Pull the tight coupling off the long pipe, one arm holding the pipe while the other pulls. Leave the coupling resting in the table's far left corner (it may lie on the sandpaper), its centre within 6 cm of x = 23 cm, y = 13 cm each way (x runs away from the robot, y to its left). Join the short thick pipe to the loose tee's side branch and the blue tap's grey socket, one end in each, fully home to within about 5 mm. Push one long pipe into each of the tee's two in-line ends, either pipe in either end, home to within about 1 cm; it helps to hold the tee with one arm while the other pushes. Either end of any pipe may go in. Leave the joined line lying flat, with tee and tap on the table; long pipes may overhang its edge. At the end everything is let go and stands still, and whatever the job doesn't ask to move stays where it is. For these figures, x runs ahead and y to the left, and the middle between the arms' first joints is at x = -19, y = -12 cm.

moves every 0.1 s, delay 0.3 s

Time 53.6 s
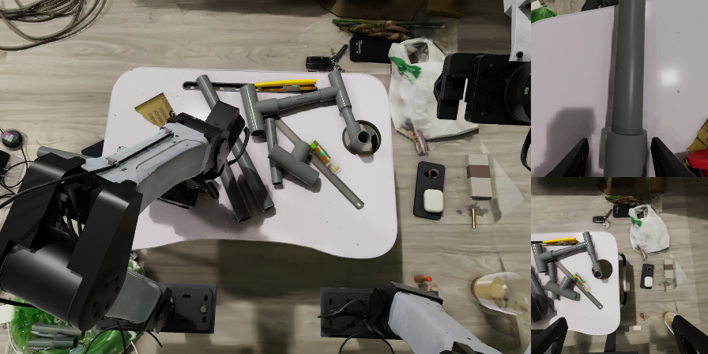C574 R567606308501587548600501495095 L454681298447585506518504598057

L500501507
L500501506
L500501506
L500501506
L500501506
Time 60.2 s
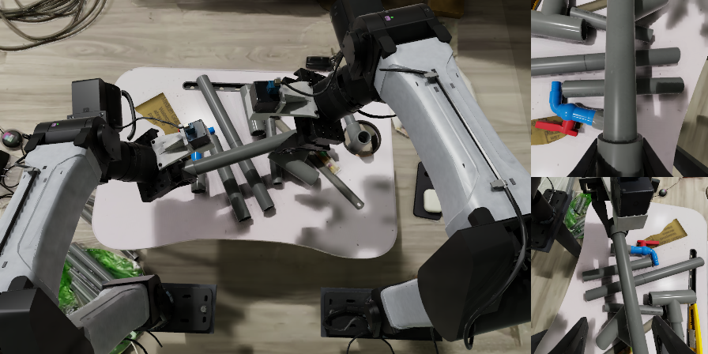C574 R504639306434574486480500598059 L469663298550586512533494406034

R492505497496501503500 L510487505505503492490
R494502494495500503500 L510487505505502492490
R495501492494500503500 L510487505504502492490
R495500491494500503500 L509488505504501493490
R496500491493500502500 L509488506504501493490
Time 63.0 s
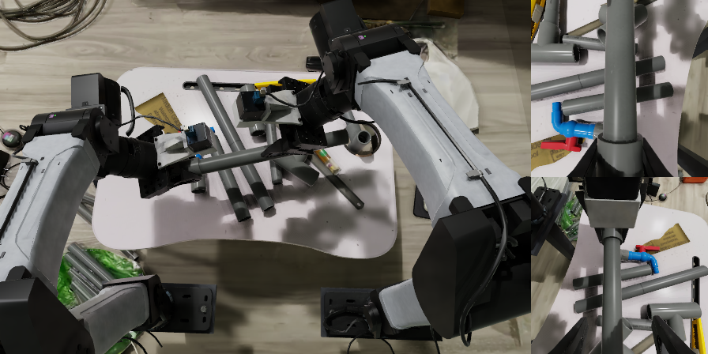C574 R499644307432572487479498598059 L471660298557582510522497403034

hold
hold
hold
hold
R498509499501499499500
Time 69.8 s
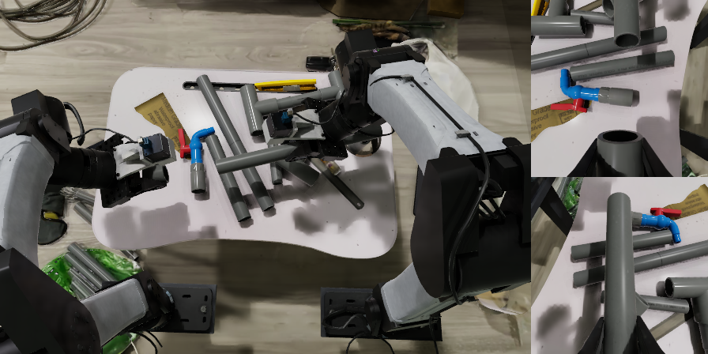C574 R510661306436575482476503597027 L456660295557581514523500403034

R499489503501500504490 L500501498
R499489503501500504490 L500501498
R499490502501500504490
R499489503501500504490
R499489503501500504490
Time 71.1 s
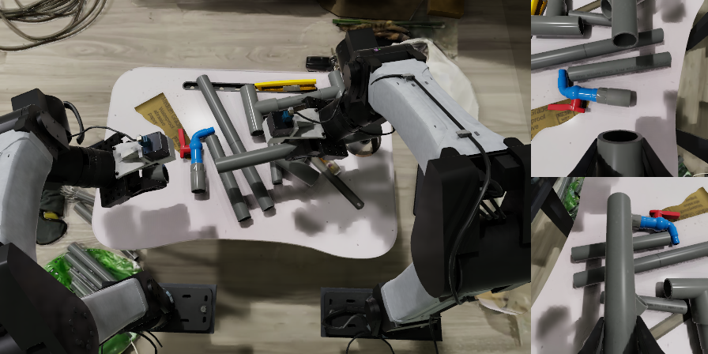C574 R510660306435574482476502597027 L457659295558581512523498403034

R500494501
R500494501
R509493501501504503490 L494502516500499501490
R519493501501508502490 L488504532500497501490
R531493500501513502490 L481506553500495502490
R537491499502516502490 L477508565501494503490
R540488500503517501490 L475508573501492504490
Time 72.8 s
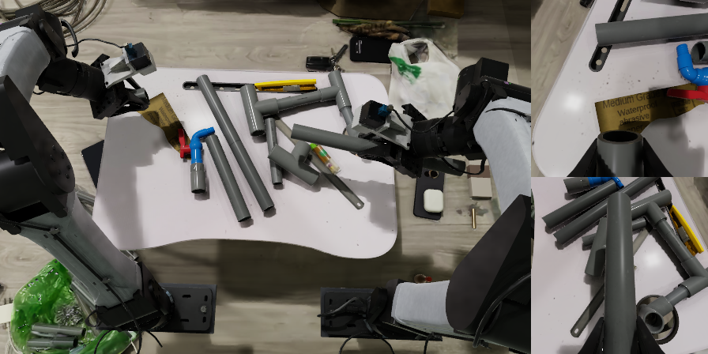C574 R545658308435574516525501597027 L441673338552584515533496406034

R514495495501506499490 L501520504
R507495496501503499490 L502515502
R503495496 L502512501
R501496496 L502510500
R501496496 L503509499
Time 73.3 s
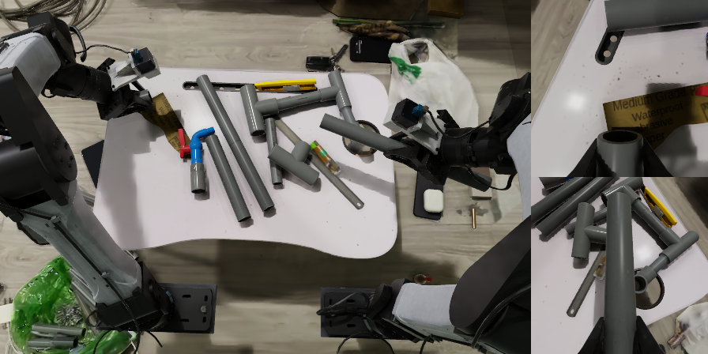C574 R555658307438574526539500592027 L440680342551584516533498406034

R501496496 L503509499
R501496496 L503509499
R501496496 L502509499
R500496496 L502509498
R500498497 L502509498
R500500498 L502509498
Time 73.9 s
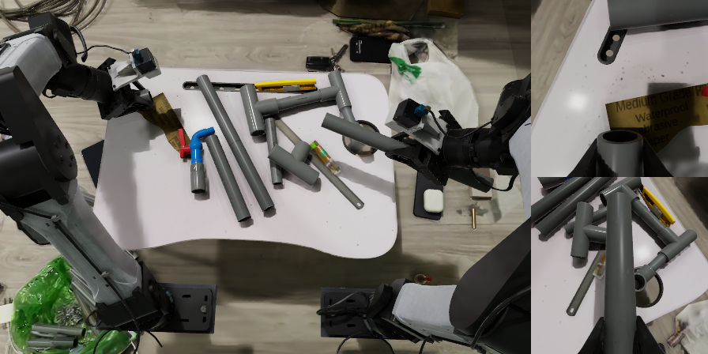C574 R555657307438574527540500592027 L440680342551585517533499406034

L503509498
L503508498
L502507499
L502506500
L502505500
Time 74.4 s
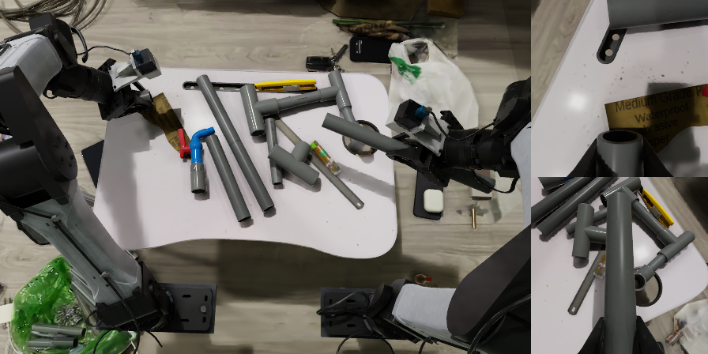C574 R555656307439574528540499592027 L440681342551585517534499406034

L502505500
L502505500
L501505500
L501505500
L501505499
L501504499
L501504499
L501503499
L501503499
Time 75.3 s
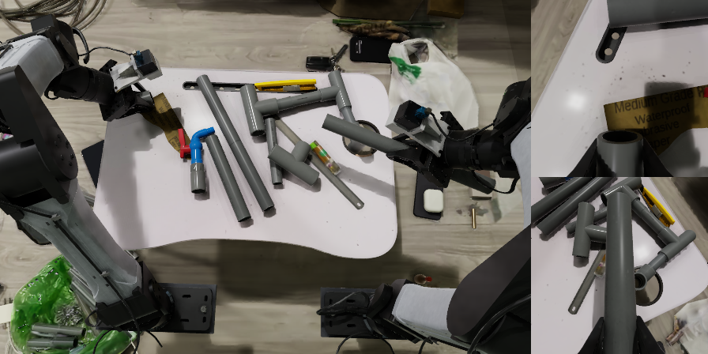C574 R555656307439574527540499592027 L440682342551585517534498406034

L501503500
L501502500
L501502500
L501502500
L501502500
L501502500500499500522
L501502499500499500522
L501501499500500500520
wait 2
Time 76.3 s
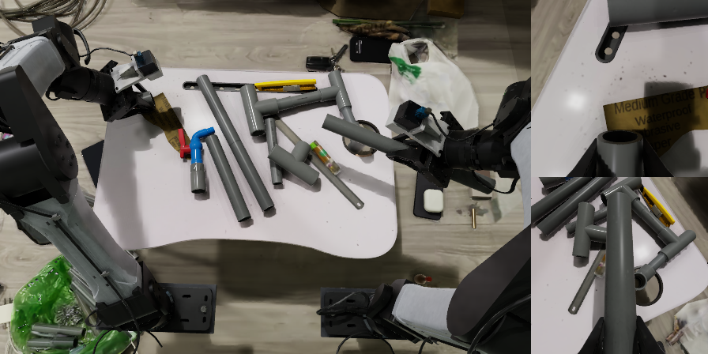C574 R555656307439574527540499592027 L440682342551585517535498406035

hold
L500480501501501500500
L500461501501502499500
L511441495501508498500
L522424491502513497500
L547434476502521495500
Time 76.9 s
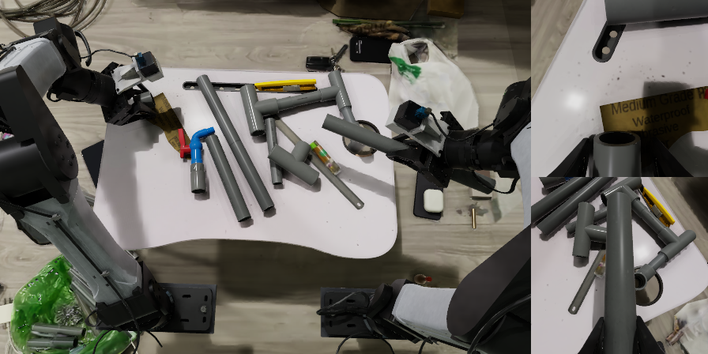C574 R555656307439574527540499592027 L441682341551584516535497406054

L566450464501527493500
L578468454499530491500
L580479451498531490500
L577481453499530490500
L574479456501529489500
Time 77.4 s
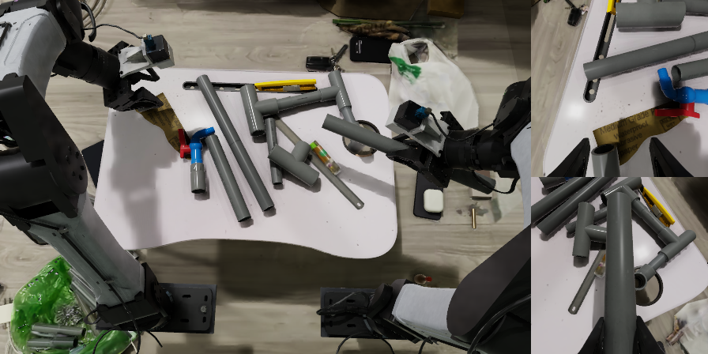C574 R555656307439574527540499592027 L454665337555583505515497401054

L574479458502528489500
L574480459502528488500
L564487466501525489500
L554494474500521490500
L537498483499514492500
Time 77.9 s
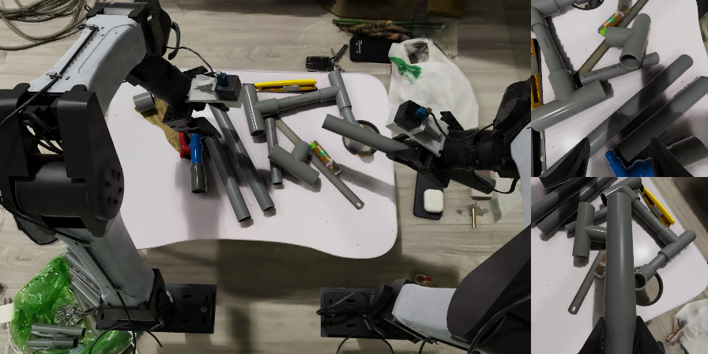C574 R555656307439574527540499592027 L485663320558578478473493404054

L526502490499509493500
L514499497499505494500
L509495501501502495500
L505492503501501495500
L505492503501501495500
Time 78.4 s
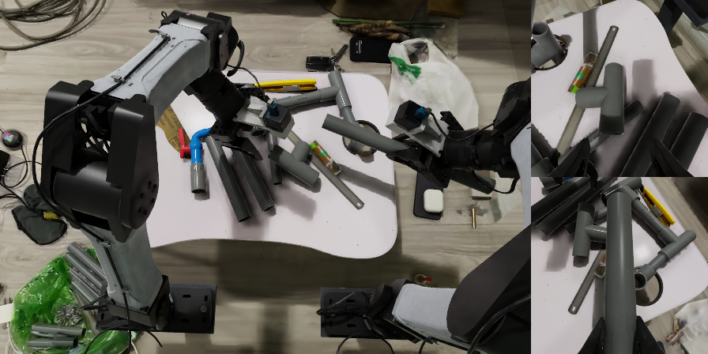C574 R555656307439574527540499592027 L502665310556574463450494414054

L505492503501501496500
L504492503501500496500
L504492502501500496500
L504492502500500496500
L504492502500500496500
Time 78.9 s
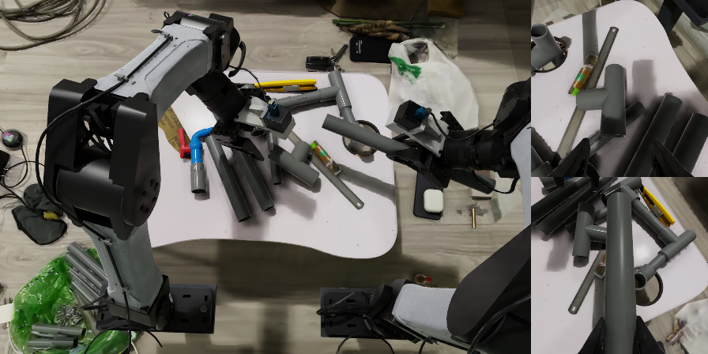C574 R555656307439574527540499592027 L503665311556574463449495414054

L504492502501500496500
L504492502501500496500
L504492502500500496500
L504492502500500496500
L504492502500500496500
L504492502500500496500
L504492502500500496500
L503494501500500497500
L501496499
L500498498
L500498498
L500498498
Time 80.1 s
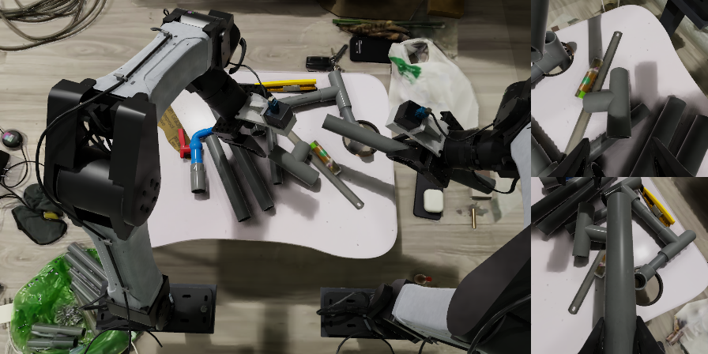C574 R555656307439574527540499592027 L504664312558573464449498414054

L499499498
L499499498
L499499498
L499499498
L499499498
L499499498
L500499498
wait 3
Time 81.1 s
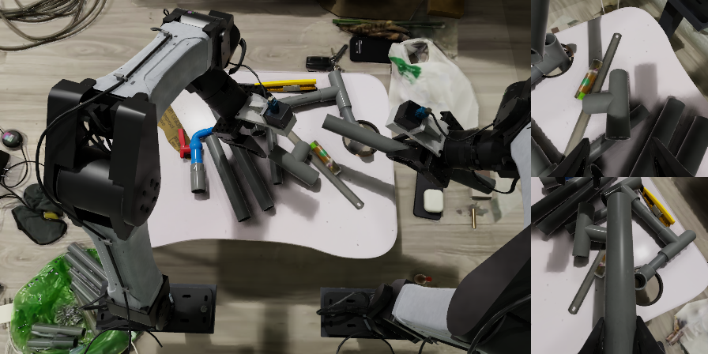C574 R555656307439574527540499592027 L504663311558572463449497414054

L503508499
L507516498501500501500
L510526497501500502500
L512534495
L510533498
L507529501
L505521503503498501500
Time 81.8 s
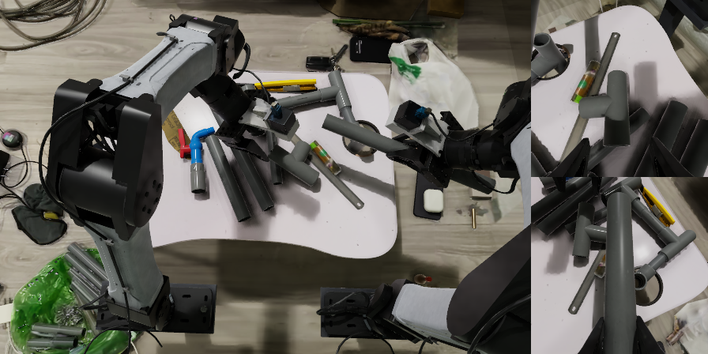C574 R555656307439574527540499592027 L506666310558572462448497415054

L504517503503499501500
L503512502
L502509502
L500508500
L500508500
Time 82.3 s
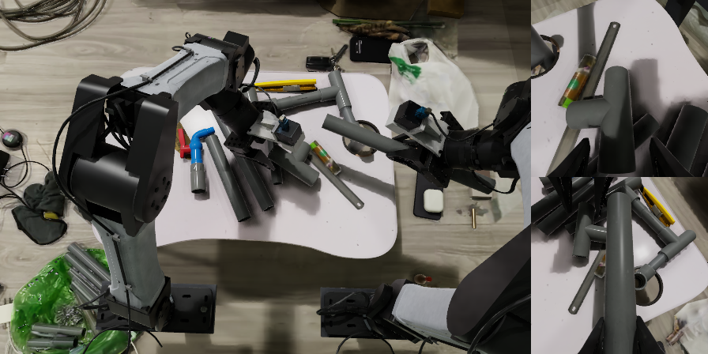C574 R555656307439574527540499592027 L508674309557573463448498415054

L500508499
L499508499
L499508499
L499508499
L499508498
L499508498
L499507499
L500505500
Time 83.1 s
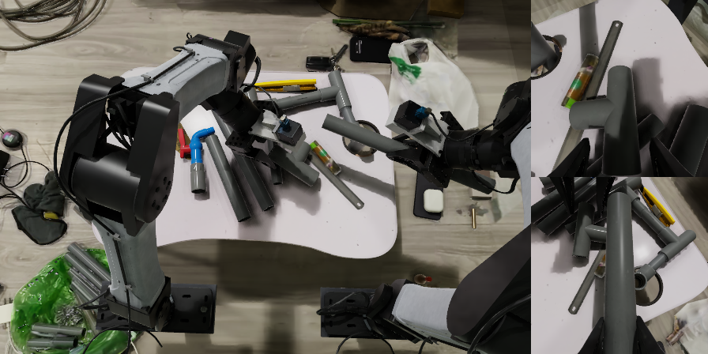C574 R555656307439574527540499592027 L509674310558573464448499415054

L500505500
L500505500
L499505500
L499505500
L499504500
L499504499
L499504499
L499504499
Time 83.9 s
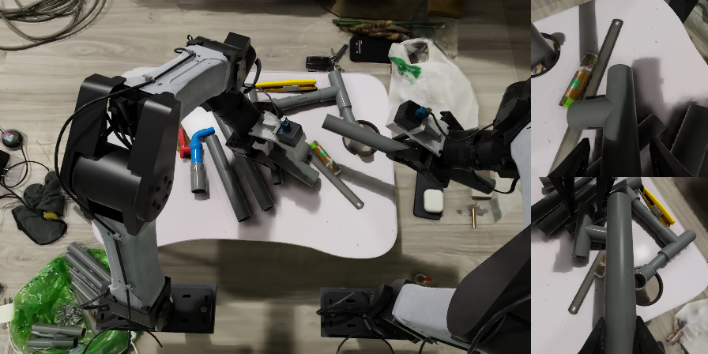C574 R555656307439574527540499592027 L509675309558573464448499415054

L499504499
L499504499
L499504499
L499503499
L499503499
L498503499
L498503499
L498503499
L498503500
L498502500500500501460
L499502500500500501460
L499502500500500501463
L499502500500500501468
L499502500500500501468
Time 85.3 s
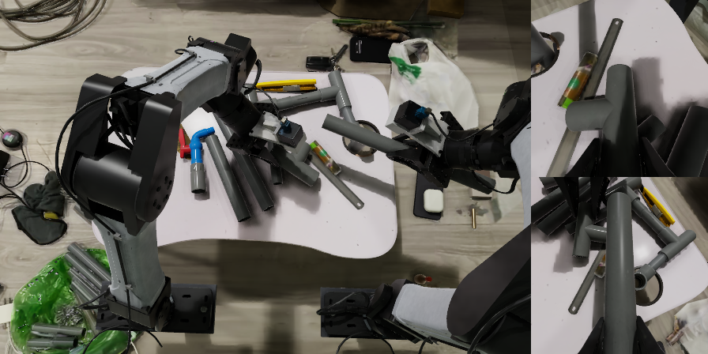C574 R555656307439574527540499592027 L509676309558573464448498414035

L499502500500500501468
L498488500
L499474500
L489461500498494496490
L481449501497488491490
R494502491500501500490 L472450500495481484490
R489504482500502500490 L465455499493476478490
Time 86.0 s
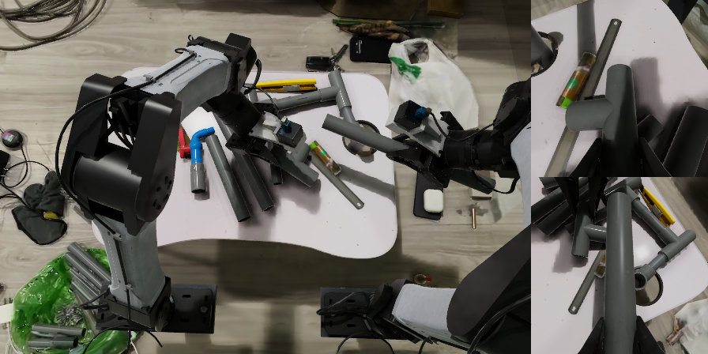C574 R555656307439574527540499592027 L508675309557573463448497415033

R482505471501503500490 L468466497493478478490
R480502469503504498490 L475472499495482479490
R479501476503504498490 L485474504499490484490
R480501484503504498490 L491475506502496488490
R484500497502502499490 L497478505503499491490
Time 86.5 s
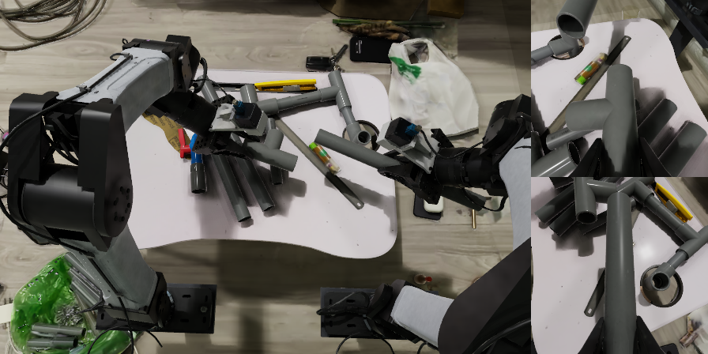C574 R551659299438574526542502591027 L495665309575561474471494404033

R487499504 L500481504503500493490
R494498508 L501484503503499494490
R497499507502502499490 L501486503502499495490
R500498505503502499490 L501487504502499495490
R500498504503501499490 L500487504502499495490
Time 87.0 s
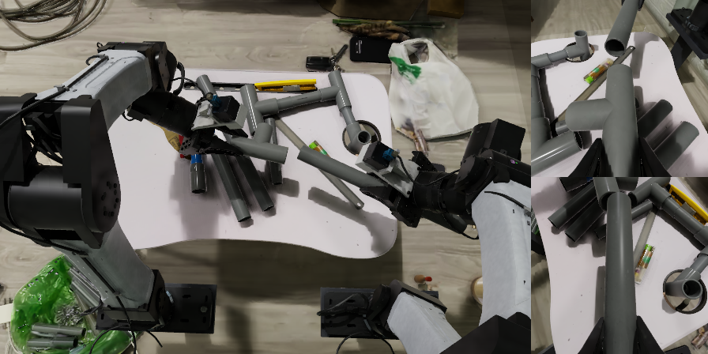C574 R544660292440575528544502590027 L491662310581555477476495403033

R500498504503500498490 L500487504502499495490
R500498504503500499490 L500487504502498496490
R500498504503500499490 L501487504501498496490
R500498504503499499490 L501487504501498496490
R500498503503499499490 L501487504501498496490
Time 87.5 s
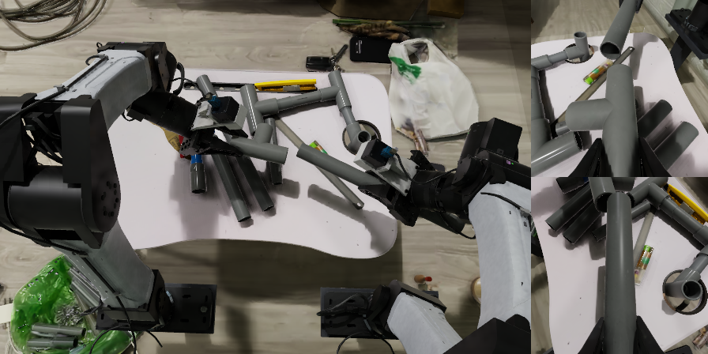C574 R543660293440575529546502589027 L491662310581554477476496403033

R500498504503499499490 L501487504502498496490
R500498503503500499490 L501487504502498496490
R499498503503500499490 L501487504502498496490
R500498503503500499490 L501487504502498496490
R500497504503499498490 L501487504502498496490
R500497504503499498490 L500488503502499496490
R500497504503499499490 L500489503501499497490
R500497504503499499490 L500491502
R500497504503499498490 L500493501
R500497504503500498490 L500494501
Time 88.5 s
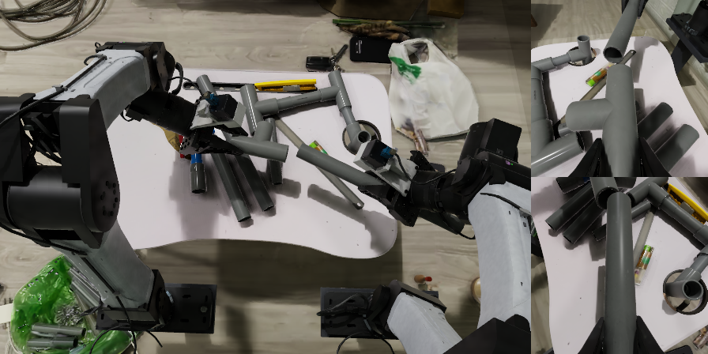C574 R543660293440575529546502589027 L492661310582552478477496403033

R500497504503500499490 L500495501
R500497504503499499490 L500495501
R500497504503499498490 L500495501
R500497504503499498490 L500495501
R500497504503499498490 L500495501
R500497504503499498490 L500496501
R500497504503499498490 L500496500
R500497504503500499490 L500497500
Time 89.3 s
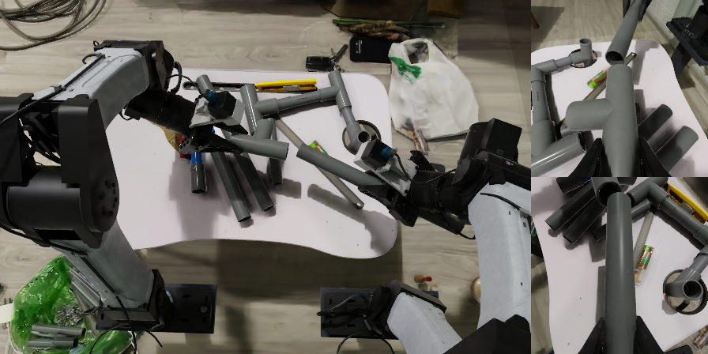C574 R543660293440575529546502589027 L492660311583551478477496403033

R501498504 L500497500
R501499503 L500498500
R501499502 L500498500
L500498500
L500498500
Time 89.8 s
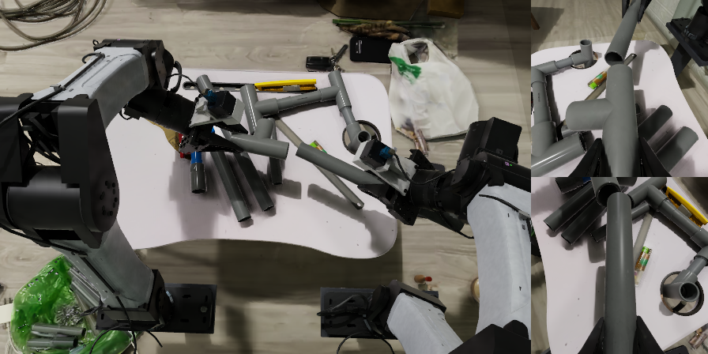C574 R543660293441575530545500589027 L492660311583551478477496403033

R494501501500500499490 L500498500
R487502502 L499498500
R485503501
R489504501499501499490
R496503502
R499503502
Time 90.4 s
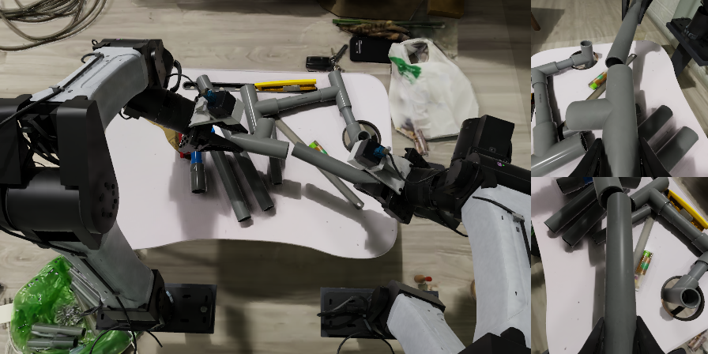C574 R541659294441575530544499590027 L492659311583551479477497403033

R501502501
R501502500
R500502500
R500502500
R500502500
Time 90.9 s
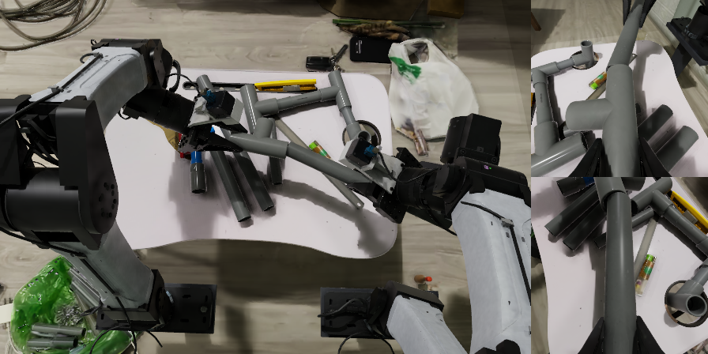C574 R539660294441575530544499590027 L492659311583551479477497403033

R500502500
R500502499
R500502499
hold
hold
hold
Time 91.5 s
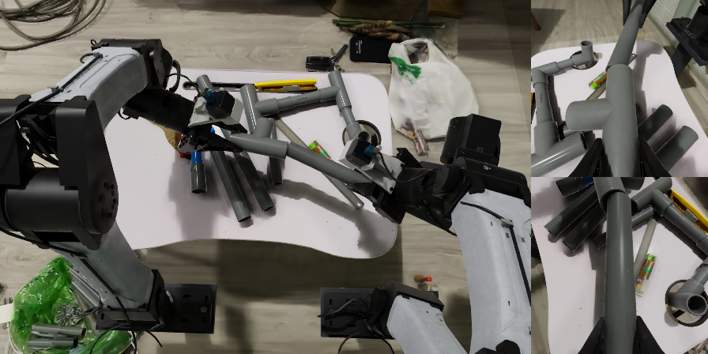C574 R539660294441575530545500589027 L492659311583551479477497403033

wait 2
R498500497
R496499496
R495499494
R494499492
R495499493
R496499495
R496499499499496504490 L503498500
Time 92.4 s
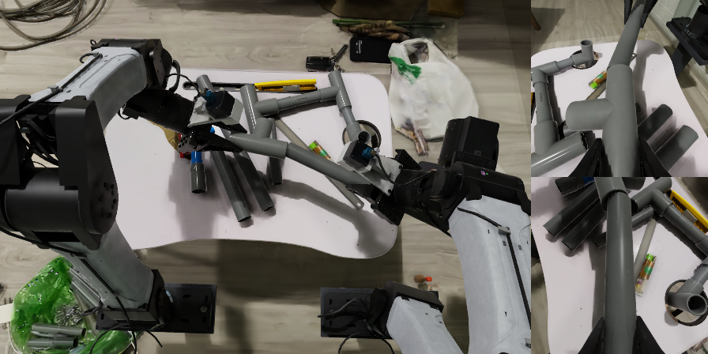C574 R538660293443576531545498589027 L491659311583552479477497403033

R495499502500493506490 L505497499500500498490
R494499505500490507490 L506496499
R493496507502488508490 L507494499499499496490
R493494508503487509490 L509492499499499494490
R491493507504487510490 L511490497498500493490
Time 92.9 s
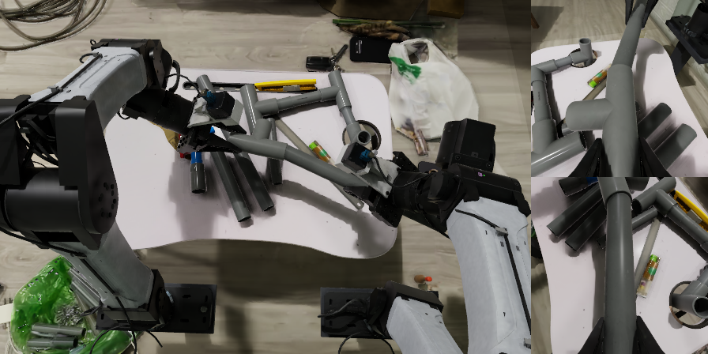C574 R537661293441575529544500590027 L491660311582553479477497403033

R490492508504487510490 L512490496497500493490
R489490508504487509490 L512489495497500493490
R488489509503487508490 L513489496497500493490
R487488510503488508490 L513489495497500493490
R485488510503490508490 L513490495497500493490
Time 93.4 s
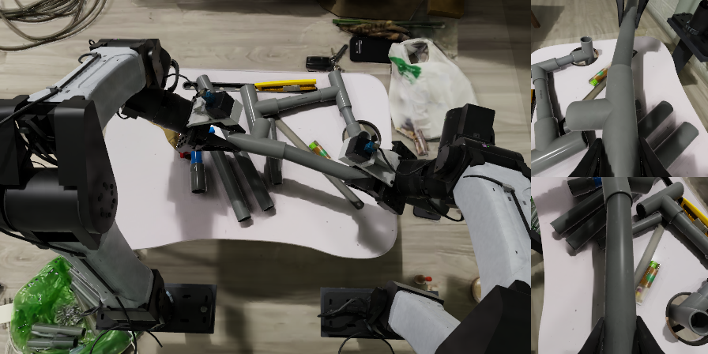C574 R538662297435573522534501594027 L491660311582553479477497403033

R484488509503491508490 L513490495497500493490
R481487507502493507490 L512490495497500493490
R480487506501495506490 L512491495497500494490
R482488503501497506490 L511492496497500494490
R482488503501497506490 L512492496497500494490
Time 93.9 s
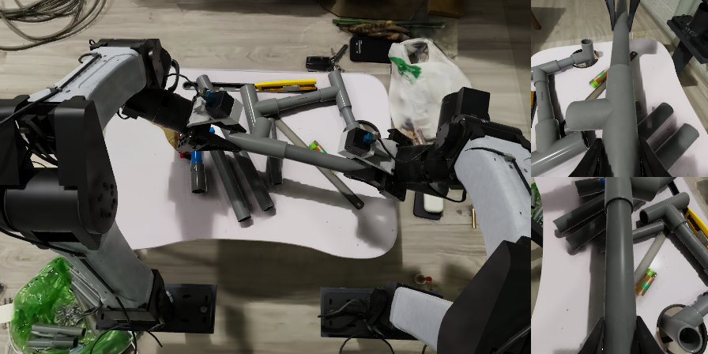C574 R537662300433572517524499597027 L491659311583552479477498403033

R481487503501497506490 L513491496497500494490
R481486504502497506490 L513491496497500494490
R481485504502498505490 L513491496497500493490
R482485504502498505490 L513490497498500493490
R482485504502497505490 L512491497498500493490
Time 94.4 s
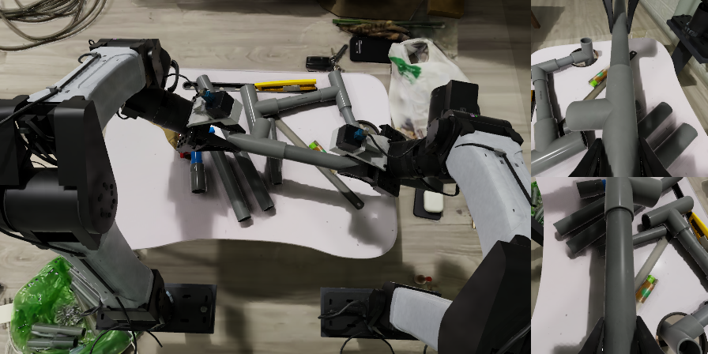C574 R534662301433573515522500598027 L491659311582553479477497403033

R486486504502497505490 L512491497498500493490
R487487504503497506490 L512492497498500494490
R488487503502497506490 L512492497498500494490
R488487503502498506490 L512491497498500493490
R488487503502498506490 L512491497498500493490
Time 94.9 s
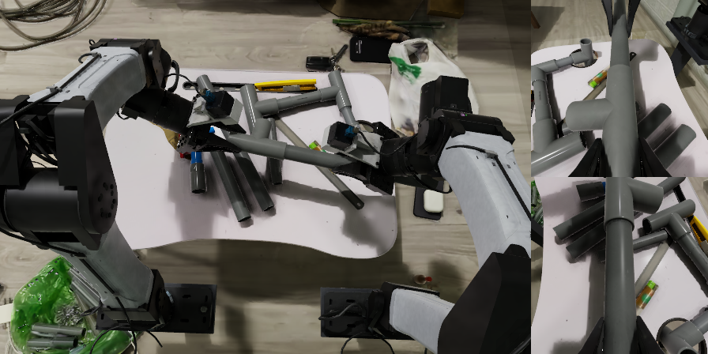C574 R532661301435574514522500598027 L491659311583552479478496403033

R488487503503497506490 L512491497498500493490
R488488503503497506490 L512491497498500494490
R488488503503497507490 L512491497498500494490
R495493502501499502514 L506496499500500496490
R503497502500500498510 L500500502501500499490
R503497502500500498519
R504497503501501498509
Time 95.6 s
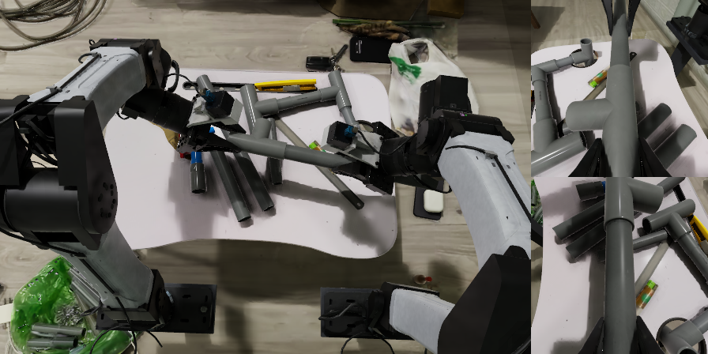C574 R532661301435575514522500598027 L491659311583552479478496403033

R503496503501501499506
R503496503
R502495503
R502495503
R491496505498500501529
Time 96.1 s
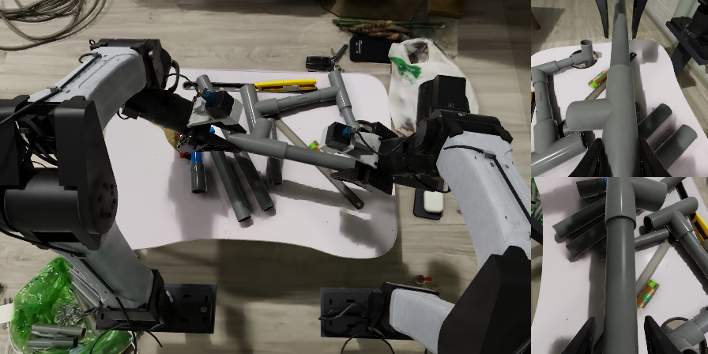C574 R532661301436576514521500598045 L491659311583552479477497403033

R480496507495500501529
R466496510491500502515
R459497514489502503500
R457499517487504503500
R456499517486505503500
R461497518488505503500
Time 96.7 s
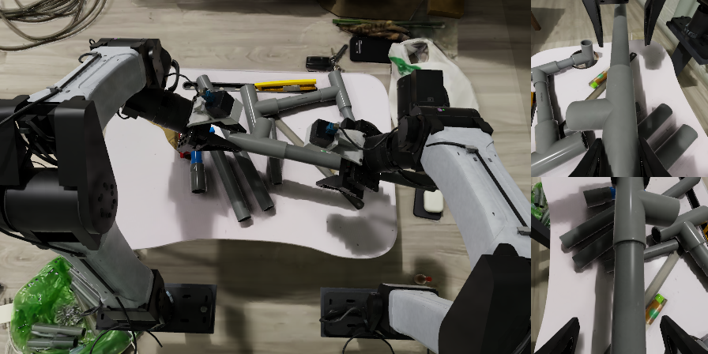C574 R524661301435576507518506598074 L491659311583552479477497403033

R466497516489505503500
R476496514492505503500
R482496511494504503500
R489495509496503503500
R492495508498502503500
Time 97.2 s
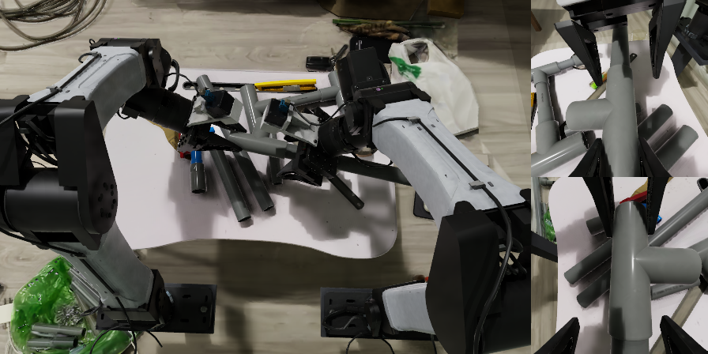C574 R508662305434575496519521596074 L491659311583551479477498403033

R495495507499501503500
R495496506499500503500
R495496506500500503500
R495496506500500503500
R496496506500500503500
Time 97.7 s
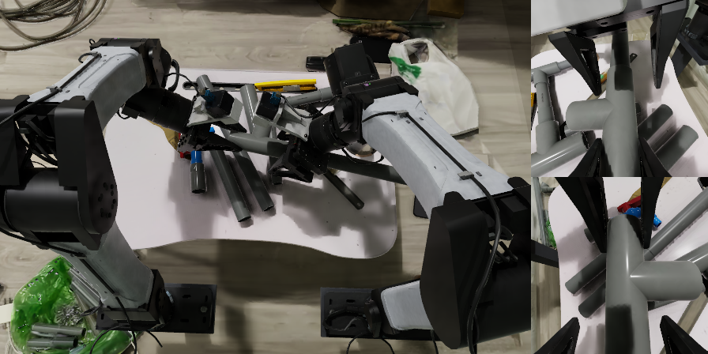C574 R506662306434575495522526594074 L491659311583551479477498403033

R496496506500499503500
R496496505500499503500
R496495506500499503500
R496495506500499503500
R496495506501499503500
R496496505501499503500
R496496505500499503500
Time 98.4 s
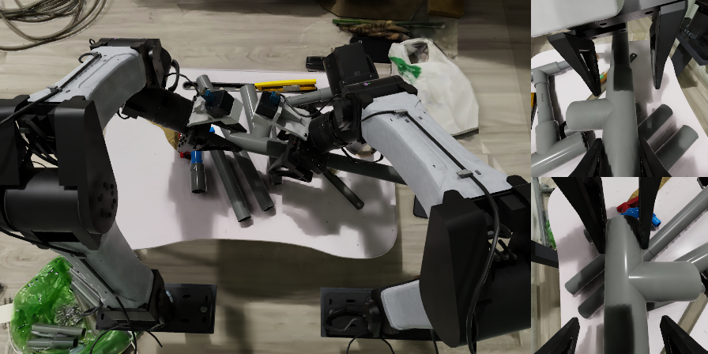C574 R505662306434575495522526594074 L491659311583551479477497403033

R496496505500499503500
R496496505500499503500
R496496505500499503500
R496496505500499503500
R496496505501499503500
R496496505501499503500
R496496505500499503500
R496496504500499503500
R496496504500499503500
R496496505501499503500
R496496505501499503500
R496496505500499503500
R496496504500499503500
R496496504500499503500
R496496505500499503500
R496495505501499503500
R496495505501499503500
R496495505500499503500
R496494506500499504500
R496494506500499504500
R496495505500499503500
R497495505500499503500
R497496505500499503500
R497496505500499503500
R497496505500499503500
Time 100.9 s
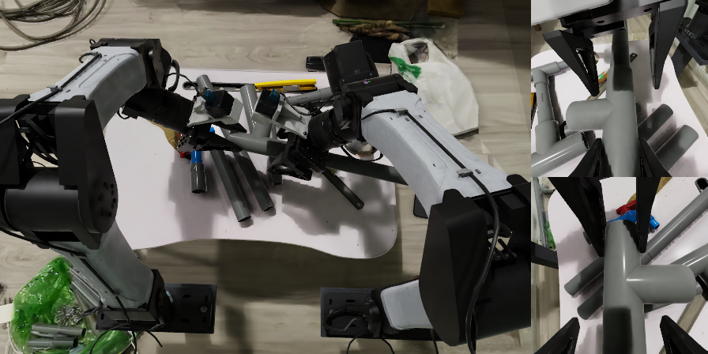C574 R505662306434575495522526594074 L491659311583551479477497403033

R497496505500499503500
R497495505500499503500
R498496504
R499497501
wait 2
R499499501500499501460
R500499501500499501460
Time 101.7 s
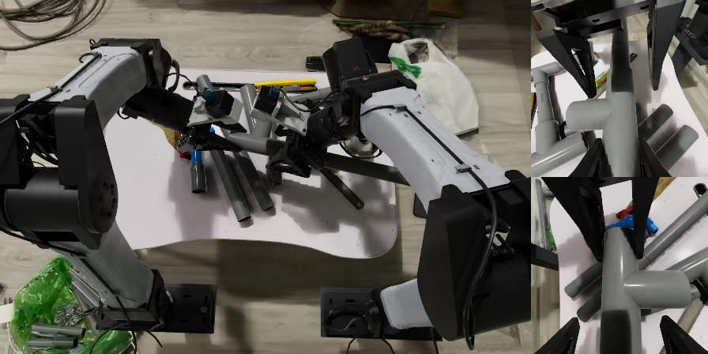C574 R504661307432573495521526594074 L491659311583551479477497403033

R500499501500499501460
R500499501501500501465
R499499500500500501469
R499499500500499501469
R500499500500500501469
